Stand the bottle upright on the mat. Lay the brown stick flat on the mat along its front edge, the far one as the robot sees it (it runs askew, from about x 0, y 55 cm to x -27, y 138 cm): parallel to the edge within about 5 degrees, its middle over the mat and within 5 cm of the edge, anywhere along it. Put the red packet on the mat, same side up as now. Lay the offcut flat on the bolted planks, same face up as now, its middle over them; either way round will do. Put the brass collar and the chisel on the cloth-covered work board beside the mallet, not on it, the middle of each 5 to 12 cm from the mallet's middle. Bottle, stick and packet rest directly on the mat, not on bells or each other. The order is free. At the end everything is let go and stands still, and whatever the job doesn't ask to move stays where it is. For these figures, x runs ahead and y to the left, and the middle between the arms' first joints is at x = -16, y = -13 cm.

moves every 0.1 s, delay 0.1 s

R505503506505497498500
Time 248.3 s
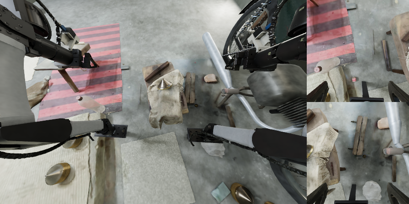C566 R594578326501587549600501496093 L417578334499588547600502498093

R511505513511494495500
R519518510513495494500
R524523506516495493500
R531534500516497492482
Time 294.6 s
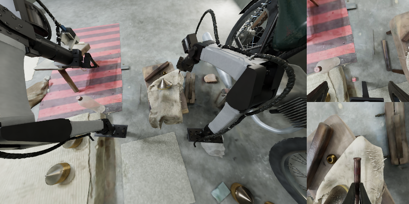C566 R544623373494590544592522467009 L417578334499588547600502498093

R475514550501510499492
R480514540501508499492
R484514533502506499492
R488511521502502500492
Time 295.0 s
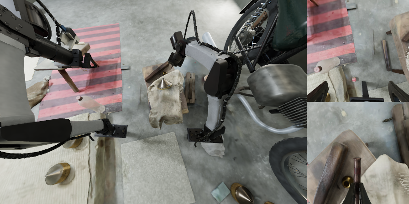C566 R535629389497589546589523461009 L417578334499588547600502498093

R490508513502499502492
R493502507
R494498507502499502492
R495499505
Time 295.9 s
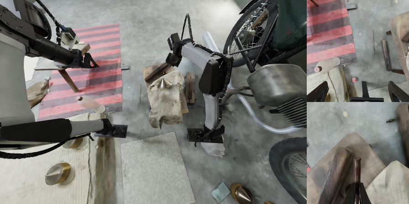C566 R533632391496589546589525462009 L417578334499588547600502498093

R498497502
hold
hold
hold
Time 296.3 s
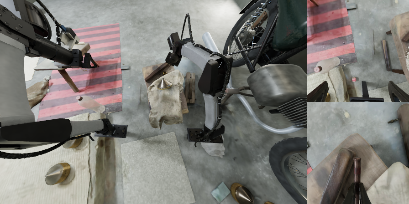C566 R532631392495588547589526462009 L417578334499588547600502498093

R497505507504500501492
R495510513507500503492
R496521510506500502492
R499530503502500500492
R501529500
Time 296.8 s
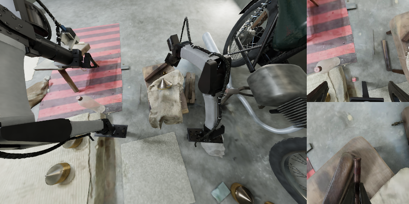C566 R531636394493586551589529463009 L417578334499588547600502498093

R502526499500500499492
R502523498
R503520497498500499492
R504519494497500498492
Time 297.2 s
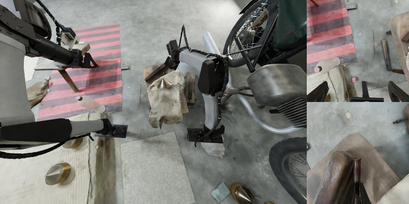C566 R531641394493586551589529463009 L417578334499588547600502498093

R505520490495500497492
R506517490495500498492
R505514491496500498492
R505512492496500498492
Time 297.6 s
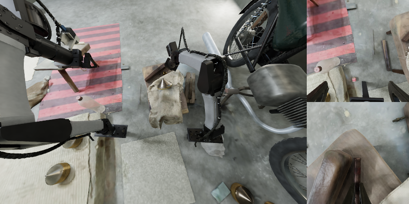C566 R531643394494586550589528463009 L417578334499588547600502498093

R504511493497500498492
R504510493497500498492
R504510493497500498492
R504509494497500498492
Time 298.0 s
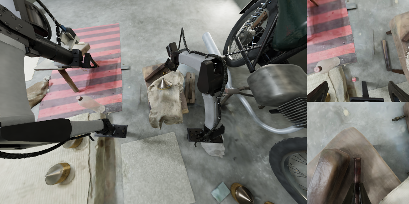C566 R532645393494587549589527463009 L417578334499588547600502498093

R503505497
R502503498
R502503498
R502503498
R502503498
R502503498
R502503498
R502503498
R502503498
R502503498
R502503498
R502503498
R502503498
R502502498
R502502498
R501502499
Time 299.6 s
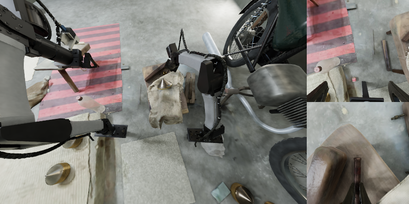C566 R532645392495588548589526463009 L417578334499588547600502498093

R501503499
R501502499
R501502499
R501502499
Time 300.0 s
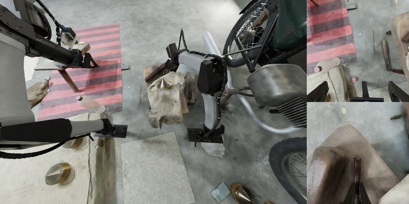C566 R532645392495588548589526463009 L417578334499588547600502498093

R501502499500500500514
R501502499500500500513
R501502499500500500510
R501502499
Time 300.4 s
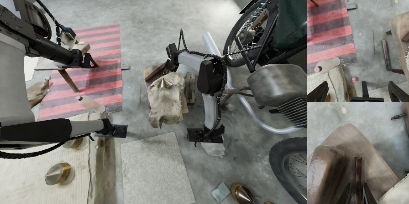C566 R532645392495588548589525463020 L417578334499588547600502498093

R500502499
hold
R500497497
R501492495
R501481491
R502471488
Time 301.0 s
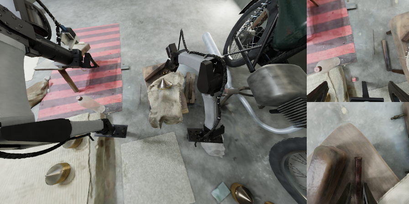C566 R532645392495588548589525463020 L417578334499588547600502498093

R506457477499501500500
R508444468499501501500
R506436469503501502500
R504433474505502503500
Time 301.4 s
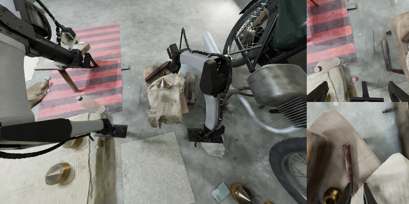C566 R536641382499592539590517461020 L417578334499588547600502498093

R497441487508501505500
R492449499511500506500
R491459505511500506500
R491464507511500506500
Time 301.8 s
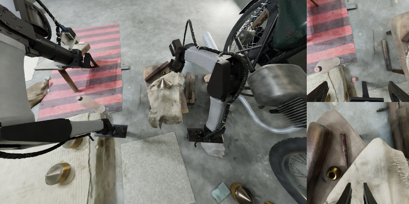C566 R538634376500592539590516460020 L417578334499588547600502498093

R491463509511500506500
R490462510511500507500
R490460512512500507500
R490460512512500507500
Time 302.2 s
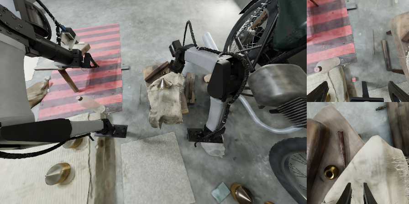C566 R538635376500592538590516460020 L417578334499588547600502498093

R490463511511500507500
R491471510509500506500
R493484508506500504500
R495495505503500502500
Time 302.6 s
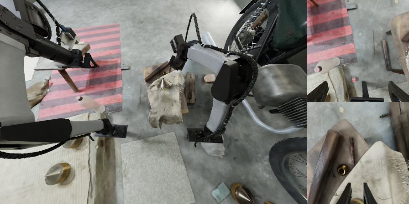C566 R536625378496588547589524462020 L417578334499588547600502498093

R497500503
R498501501
hold
hold
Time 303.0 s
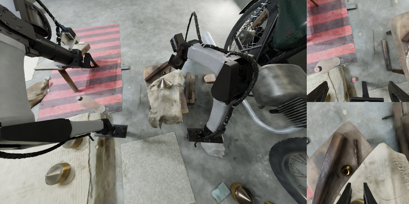C566 R535625378495588548589525463020 L417578334499588547600502498093

hold
L490502506504495500500
L479504511509489501500
L464515508510482502500
L453520503511477503500
L442527497511472504489
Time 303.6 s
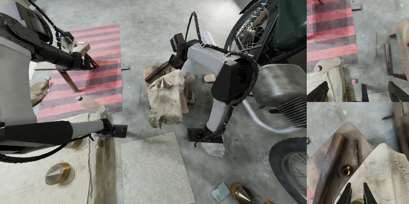C566 R535625379495588548589526463020 L410585334493587549599502512093

L435532495511469505489
L431537494511468506486
L430538494511468506492
L430536494511469507500
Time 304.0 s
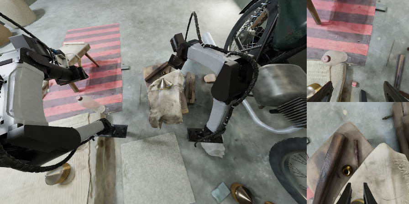C566 R535625379495588548589526463020 L390601328475585546590503543076

L429534494512470508500
L430535494511473508500
L431539493510475507500
L439541495507479506500
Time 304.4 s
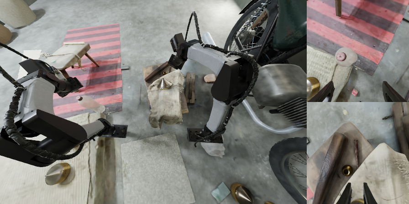C566 R535625379495588548589526463020 L371617323460582541573502568076

L446541496506483505500
L462536501504489504500
L473534502502493502500
L487526505501499500500
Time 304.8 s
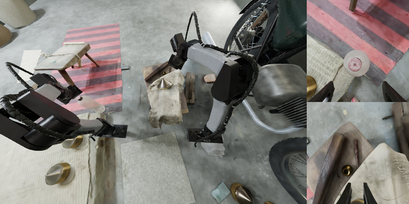C566 R535625379495588548589526463020 L360633321456583535563501577076

L496521504500502499500
L498511503
L499506502
L499503501
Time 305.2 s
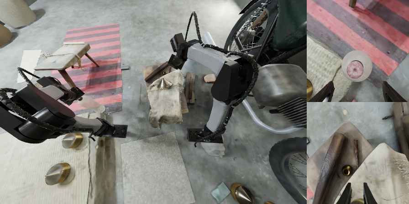C566 R535625379495588548589526463020 L359637321457583535564501577076

L499503501
L500504500
L500504500
L500504500
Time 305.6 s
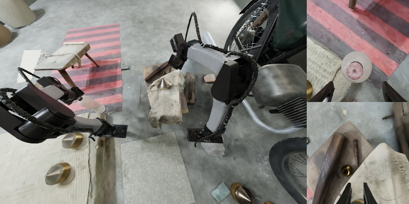C566 R535625379495588548589525463020 L359637322456583535564501577076

L500503499
hold
hold
hold
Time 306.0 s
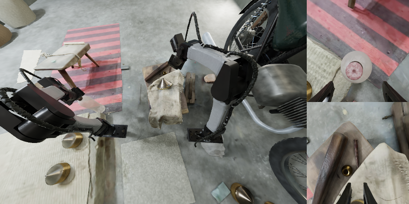C566 R535625379495588548589525463020 L359638322457583535564501576076

hold
L497500502501500500500
L495499503502501501500
L493499505502501502500
L492497507503502503500
L494497506502501503500
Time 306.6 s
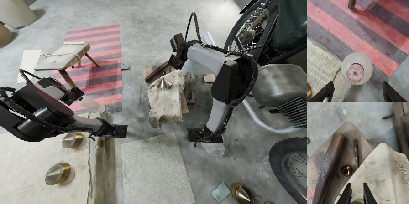C566 R535625379495588548589525463020 L358638322456582537565501576076

L493499505
L492501504
L493502503
L493502503
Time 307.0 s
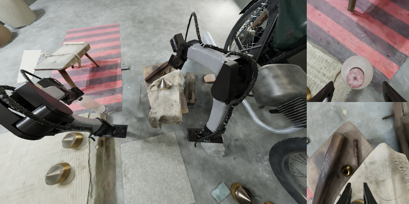C566 R535625379495588548589525463020 L356639323456582537565501576076

L493501505
L494501505
L494502505
L494502505
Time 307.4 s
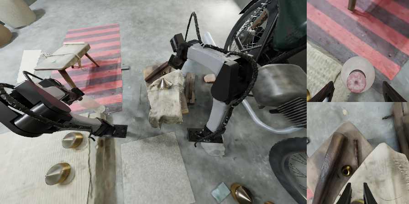C566 R535625379495588548589525463020 L355641324456581537565501576076

L495502504
L496503504
L496504504
L497504503
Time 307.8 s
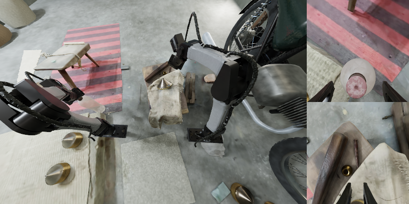C566 R535625379495588548589525463020 L354642324455581538565501576076

L498506502
L498507502
L498506502
L499506500500500499500
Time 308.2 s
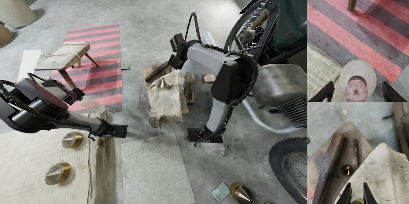C566 R535625379495588548589525463020 L353644325455581538565501576076

L500506499499499498500
L501507498
L502509498498499497500
L501506498499499498486
